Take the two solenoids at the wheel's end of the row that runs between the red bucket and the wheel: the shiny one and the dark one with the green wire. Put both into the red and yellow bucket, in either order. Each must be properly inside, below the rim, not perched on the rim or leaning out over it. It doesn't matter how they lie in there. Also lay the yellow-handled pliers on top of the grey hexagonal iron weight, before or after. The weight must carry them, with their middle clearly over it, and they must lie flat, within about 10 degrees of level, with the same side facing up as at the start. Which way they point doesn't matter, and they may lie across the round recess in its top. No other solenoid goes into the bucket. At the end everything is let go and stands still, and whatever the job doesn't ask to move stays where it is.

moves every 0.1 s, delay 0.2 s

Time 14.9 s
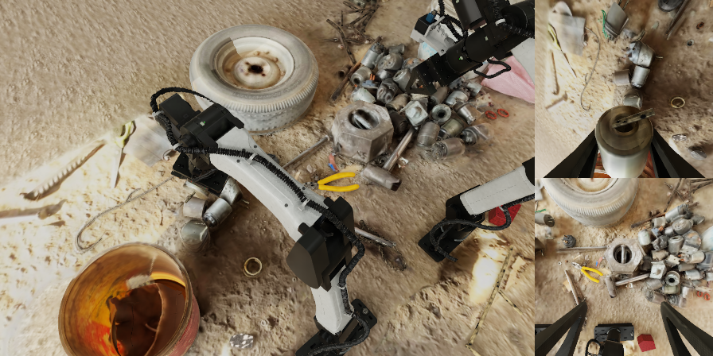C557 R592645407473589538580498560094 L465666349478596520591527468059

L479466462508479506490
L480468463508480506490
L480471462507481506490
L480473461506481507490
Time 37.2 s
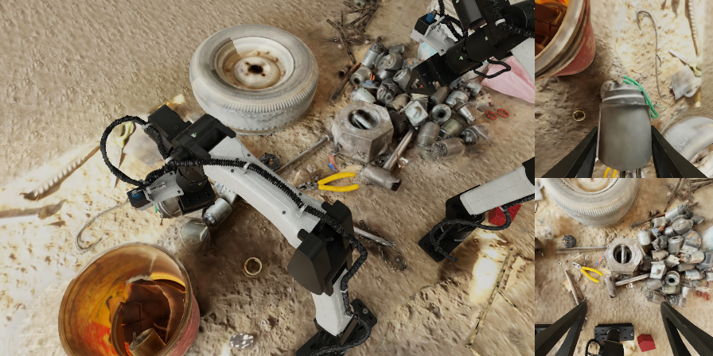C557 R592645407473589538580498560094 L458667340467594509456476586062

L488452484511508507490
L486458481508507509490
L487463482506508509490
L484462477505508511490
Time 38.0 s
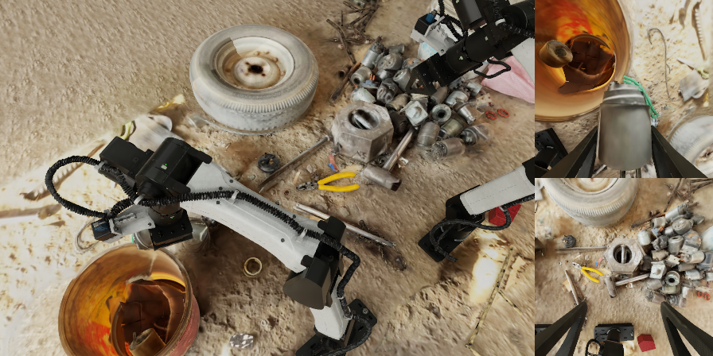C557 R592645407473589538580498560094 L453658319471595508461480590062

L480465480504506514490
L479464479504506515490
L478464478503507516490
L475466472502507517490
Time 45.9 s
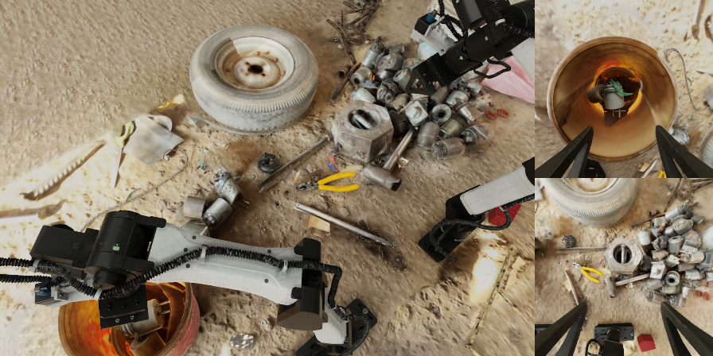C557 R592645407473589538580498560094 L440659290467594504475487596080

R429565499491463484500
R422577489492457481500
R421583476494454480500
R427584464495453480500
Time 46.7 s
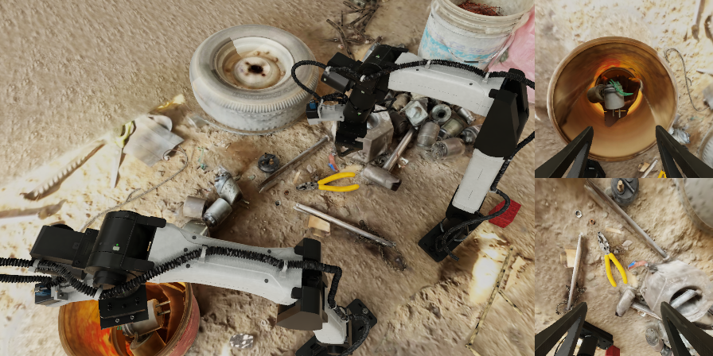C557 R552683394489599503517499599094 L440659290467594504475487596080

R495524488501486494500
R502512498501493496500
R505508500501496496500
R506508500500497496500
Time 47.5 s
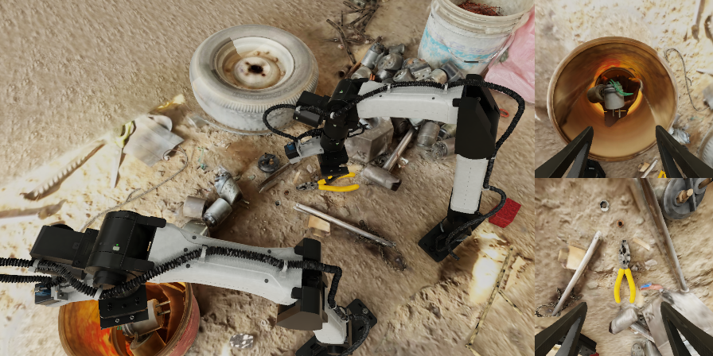C557 R542698383497600501486499599094 L440659290467594504475487596080

R505505498499500497500
R502501499
R502500499
R502499499
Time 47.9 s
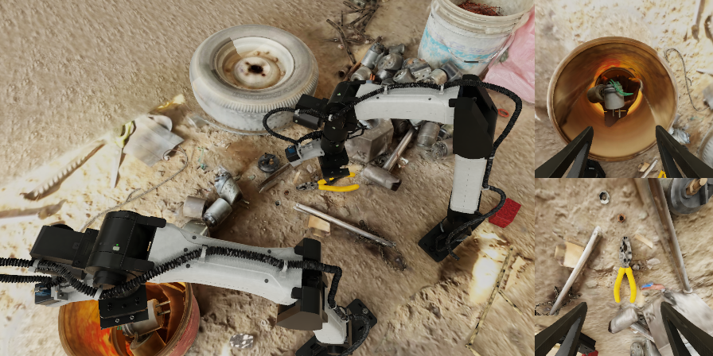C557 R543700383500600500485500599094 L440659290467594504475487596080

R502499499
R502499499
R501499499
hold
hold
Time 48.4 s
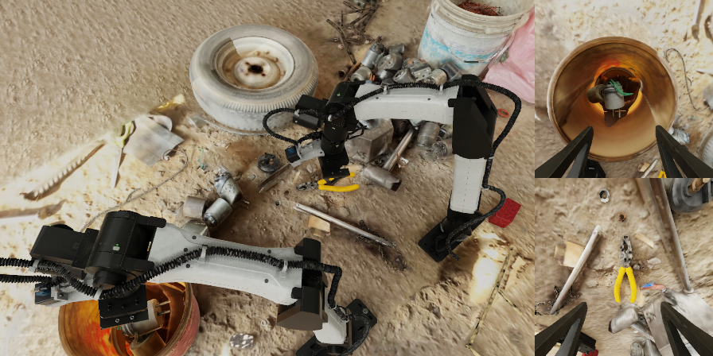C557 R543700383500600500485500599094 L440659290467594504475487596080

hold
hold
hold
R500514501500500501468
R500529502500500500468
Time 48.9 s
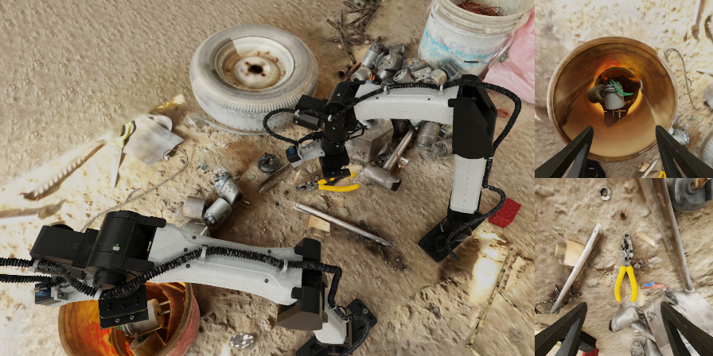C557 R544700383501600500485501599094 L440659290467594504475487596080

R499540503500500501482
R495535504
R491531505502499504500
R489525506503499506500
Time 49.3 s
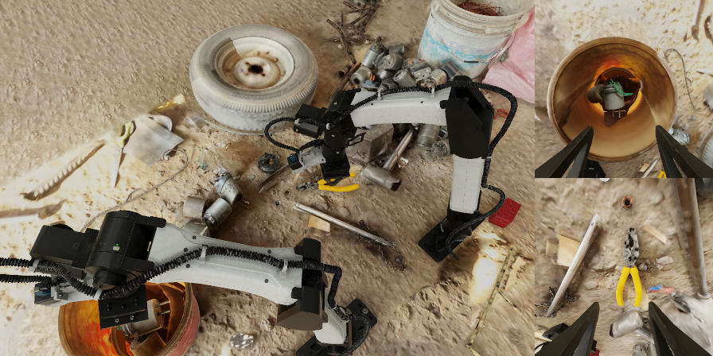C557 R546708382505600498485503599063 L439659290467594504475487596080

R490524506502500505500
R491522505502500504500
R491519505502499504500
R493516505502499504500
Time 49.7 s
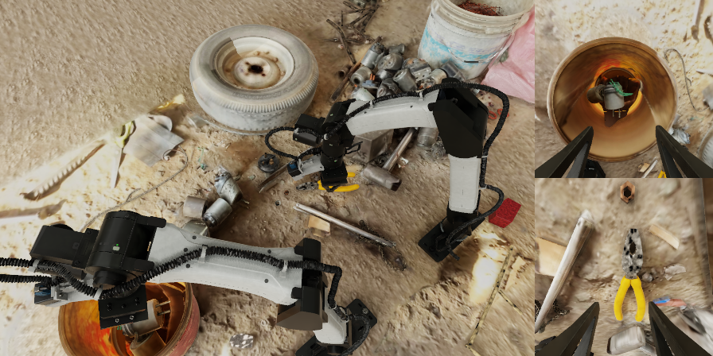C557 R546716382504600498485502599063 L439659290467594504475487596080

R494514504502500504500
R494513504501500503500
R495513504501499503500
R495513504501500503500
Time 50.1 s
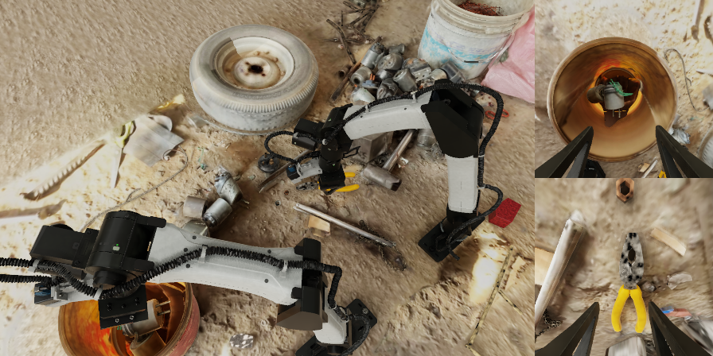C557 R545720382503600499485502599063 L439659290467594504475487596080

R496510503501499503500
R496508503
R496506503
R496505503
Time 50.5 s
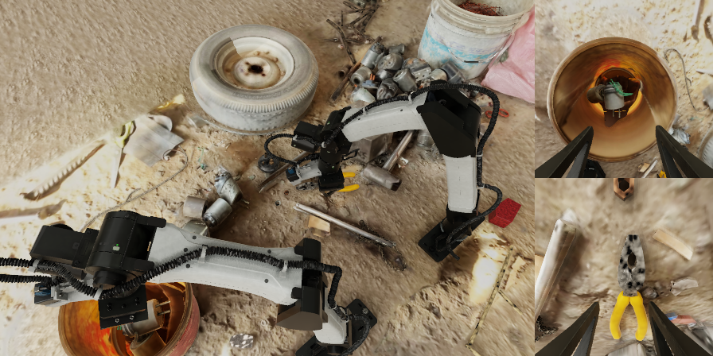C557 R545722382503600499485502599063 L439659290467594504475487596080

R497505503
R497505503
R498504502
R498502502
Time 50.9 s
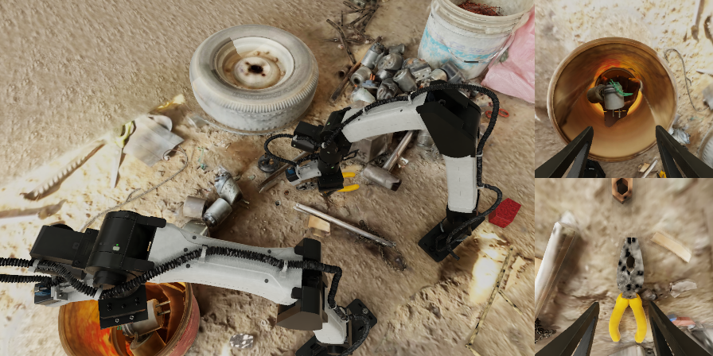C557 R544722382502600499485501599063 L439659290467594504475487596080

R498502502
R500502502
R500501502
R499501502
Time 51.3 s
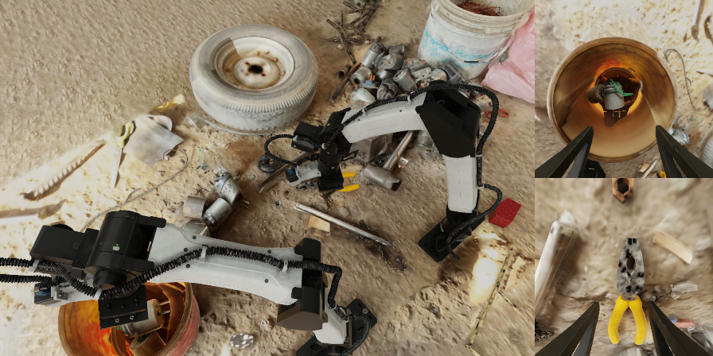C557 R544723382502600499484501599062 L439659290467594504475487596080

R499501501
hold
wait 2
R500501501500501500460
R500501501500501500460
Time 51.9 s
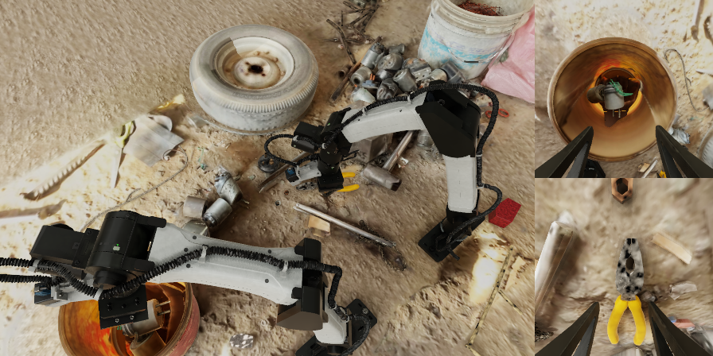C557 R544723383501600500484501599062 L439658290467594504475487596080

R501501496499500499471
R502501493498500498478
R502501494498500499478
R502501495498500499478
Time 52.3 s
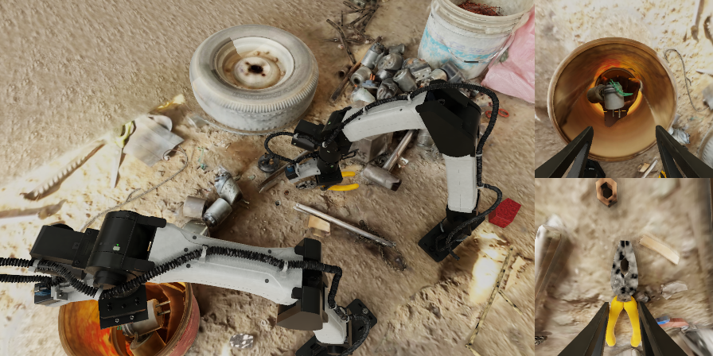C557 R543723385500600502485498599037 L439658290467594504475487596080

R502501495
R502501495
R502501496
R503501496
R503501496
R503501497
R503501497
R503501497
R502501497
R502501497
R502501497
R502501497
R502501497
R503477499
R505453501
R506430504
R500409513504500502490
R492418519508499507490
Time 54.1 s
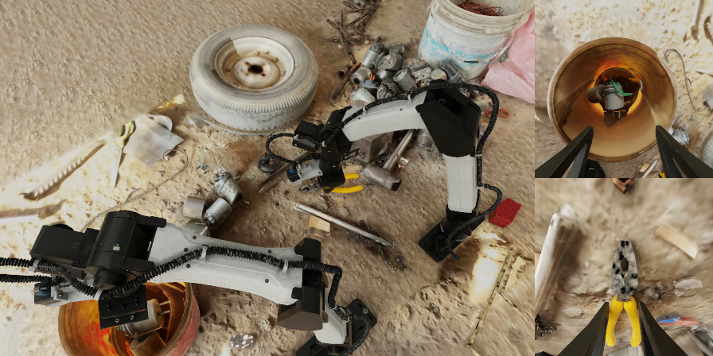C557 R547721381505600495485506599037 L439658290467594504475487596080

R502417532510497508490
R507436528509497507490
R514431538509495506490
R517438544510492507490
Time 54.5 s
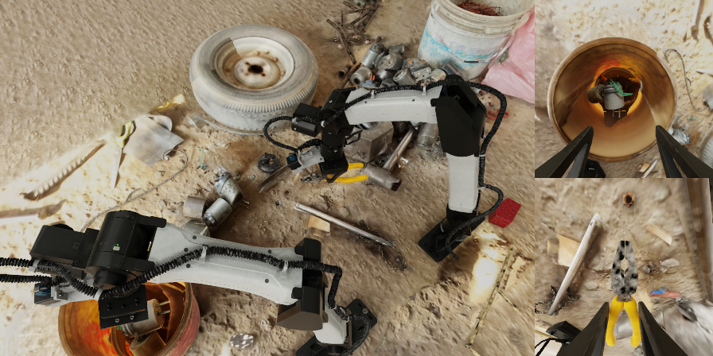C557 R546707383507599492486509599037 L439658290467594504475487596080

R519443550511489508490
R523452553511487509490
R518457542512488508490
R516459543513487508490
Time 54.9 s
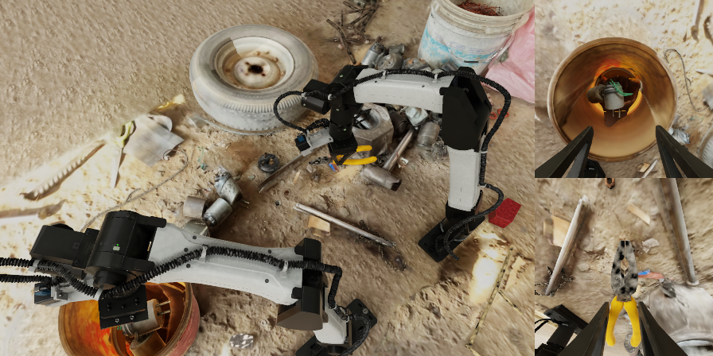C557 R552701393508599489483512598037 L439658290467594504475487596080

R515460545513486508490
R518461552514486508490
R515463548514489507490
R517467548513488506490
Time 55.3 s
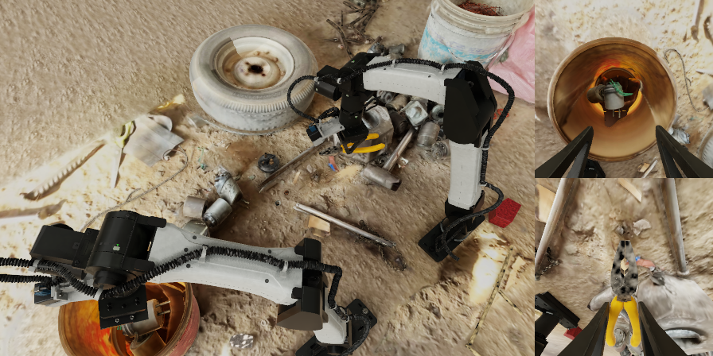C557 R558700400507599488476513596037 L439658290467594504475487596080

R518470547512487504490
R520473550512487503490
R519476546512489503490
R516484538511490501490
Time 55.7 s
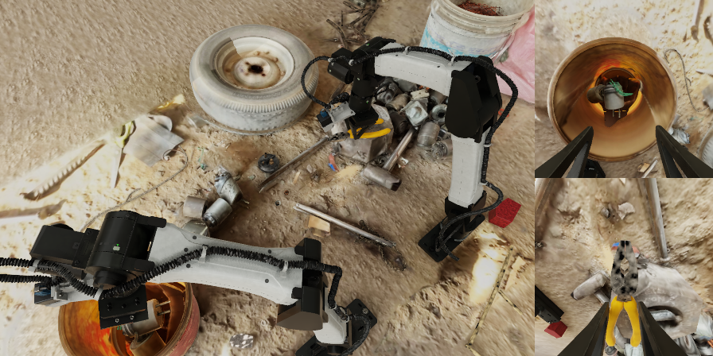C557 R564697411503599490469510594037 L439658290467594504475487596080

R510488531511491501490
R506491529511492500490
R505490529511493501490
R505489530512495501490
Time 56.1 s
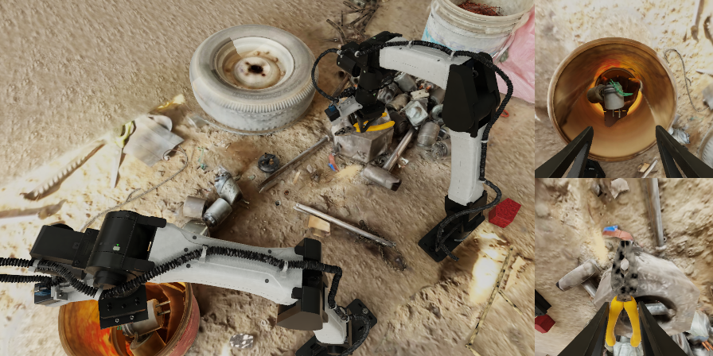C557 R570699418503599488463512592037 L439658290467594504475487596080

R505490531512495501490
R505492532512496501490
R505494533513496501490
R506496534513496500490
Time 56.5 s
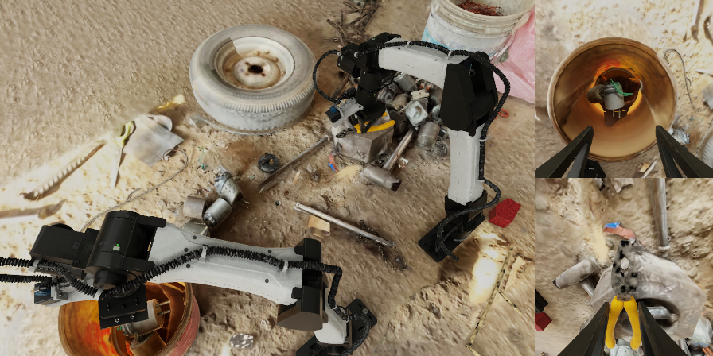C557 R570700418503599487460514591037 L439658290467594504475487596080

R506498535513496500490
R506498535513496500490
R506497535513497499490
R506498535513497499490
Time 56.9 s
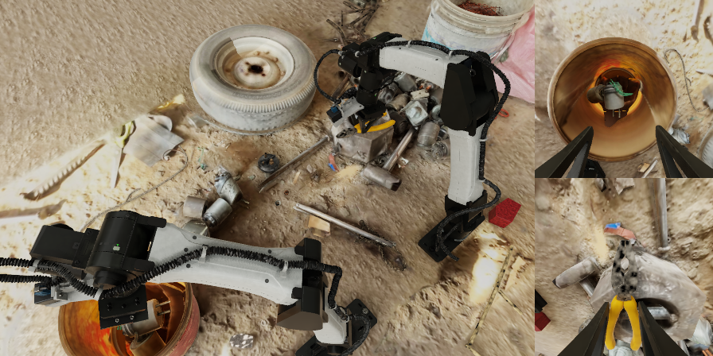C557 R570700419502599486459514590037 L439658290467594504475487596080

R506498535514497499490
R506498535514498499490
R506498535514498499490
R506498534514498499490
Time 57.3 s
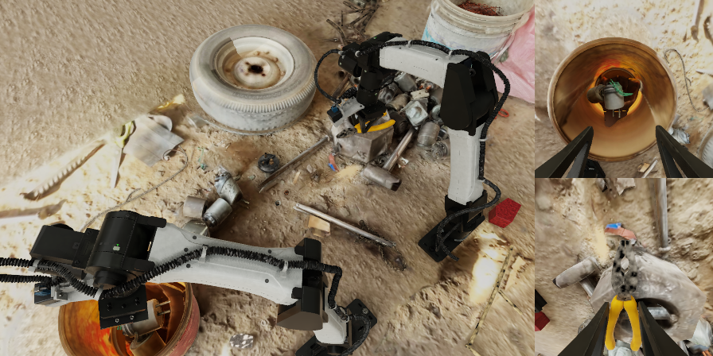C557 R570700419502599485458514590037 L439658290467594504475487596080

R506498534514498499490
R506498535514498499490
R506498535514498499490
R505497532513498499490
R505497532513498498490
R505497532513499498490
R505497531513499498490
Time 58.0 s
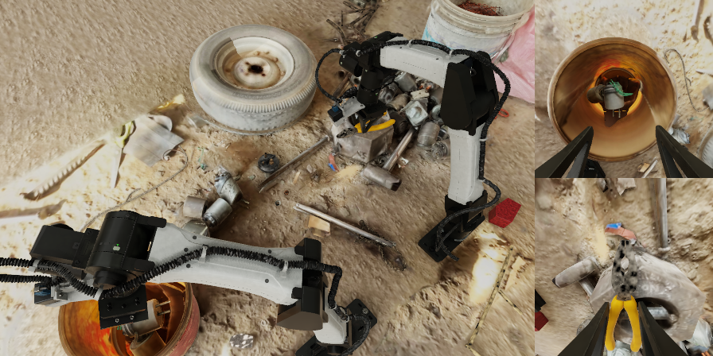C557 R571700419501599485458514589037 L439658290467594504475487596080

R505497531514499498490
R505497530513499498490
R504497526512500497490
R502497522511500497490
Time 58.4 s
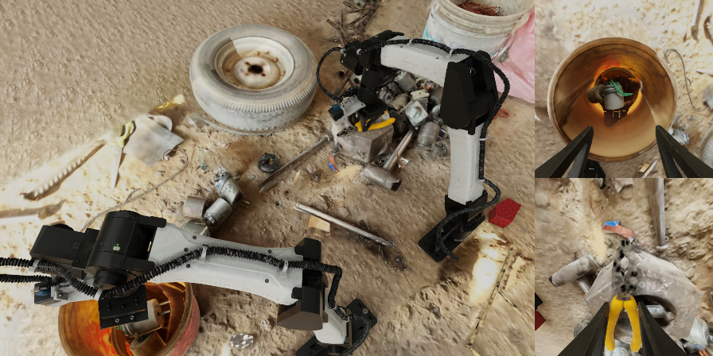C557 R571700421500599486457513589037 L439658290467594504475487596080

R502497520511500497490
R502497519511500497490
R502497519510500497490
R502497519510500497490
R502497519510500497490
R501497514508500498490
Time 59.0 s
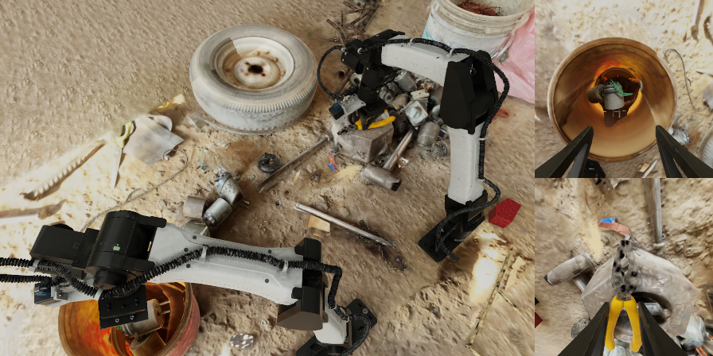C557 R571700422501599488457511589037 L439658290467594504475487596080

R501496507504500499490
R500496501
R500496497
R500496495
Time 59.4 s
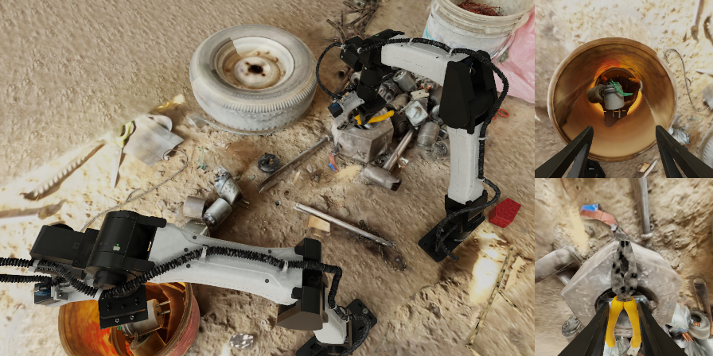C557 R572701428503600497456504590037 L439658290467594504475487596080

R500496494
R499496494
R499496494
R499496494
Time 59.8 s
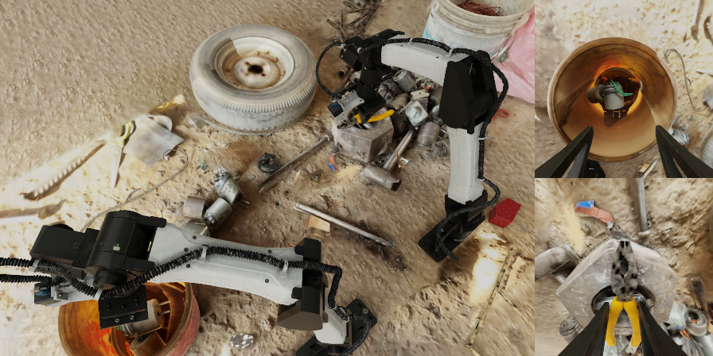C557 R572701429503600498456503590037 L439658290467594504475487596080

R499496494
R499496494
R499497494
R500497494
R500498494
R500498495
R499498497499500501519
R498498498500500501519
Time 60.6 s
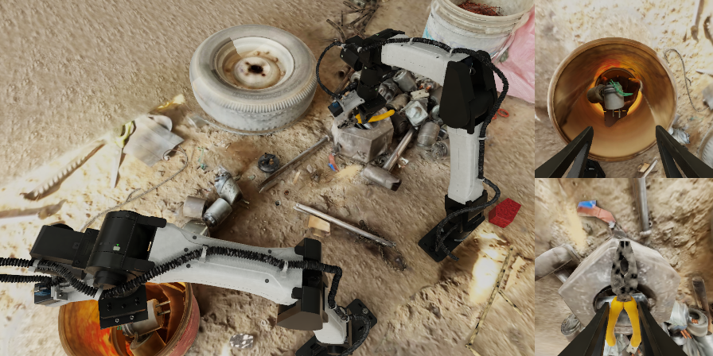C557 R572701428504600498456504590037 L439658290467594504475487596080

R498498498500500501517
R499500498
R499500498
R499500498
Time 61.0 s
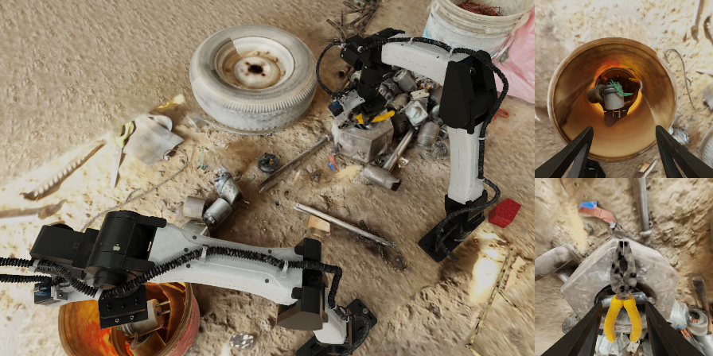C557 R572700428504600497456504590055 L439658290467594504475487596080

R499500498
R499479498503500502500
R500458499505500504500
R500436500510500507500
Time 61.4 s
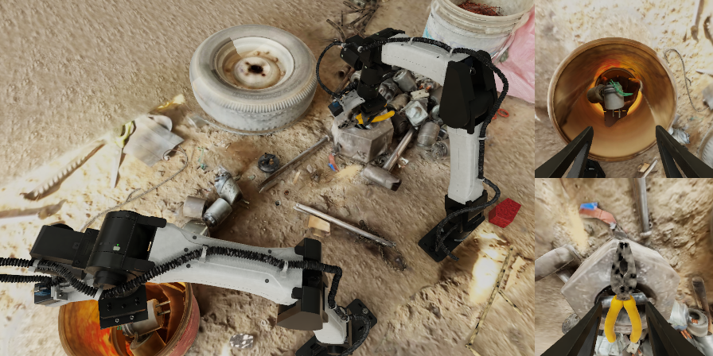C557 R572700428503600497456504590055 L439658290467594504475487596080

R499423502515500509500
R500444499511500507500
R501471497505500503500
R501496498
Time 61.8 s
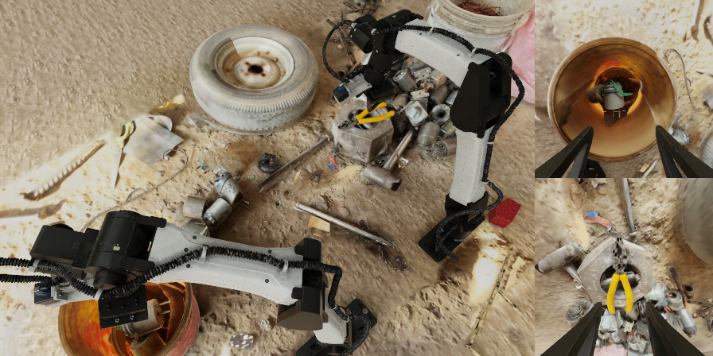C557 R571682429496600508457491590055 L439658290467594504475487596080

R500506500
R499506502
R499505503
R499505503
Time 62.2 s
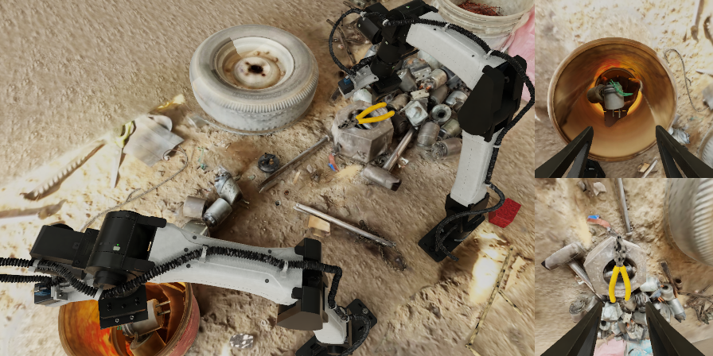C557 R572676427494599511457487589056 L439658290467594504475487596080

R498505503
R498505503
R498505503
R499503503
R499500502
R499498502
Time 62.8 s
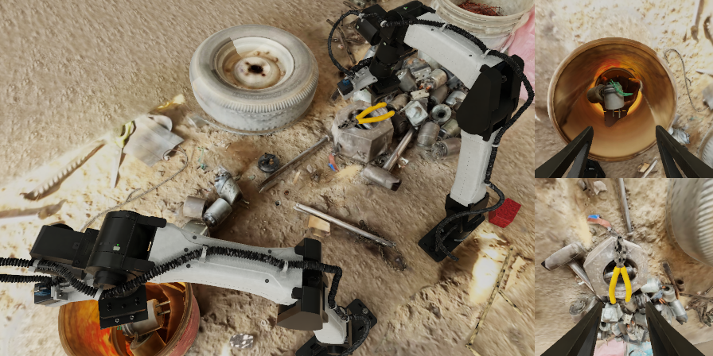C557 R572678428495599510457489589056 L439658290467594504475487596080

R499498502
R500499502
hold
hold
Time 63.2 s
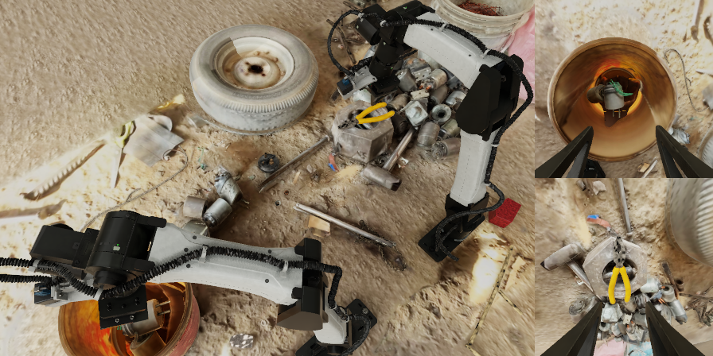C557 R572678428494599510457489589056 L439658290467594504475487596080

hold
hold
hold
hold
